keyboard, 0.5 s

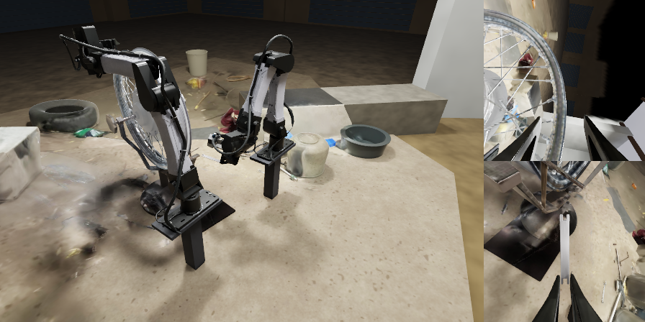R -84 659 1046, -57 73 38, 24 -30 92, 12. L -453 244 1132, 12 7 99, -13 -99 9, 56. Camera 904, 0 53 84, 100 0 0

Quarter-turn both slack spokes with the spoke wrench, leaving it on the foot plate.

R> d12 f50 s13 k6 e4 l4 x12 L> a15 r9 s23
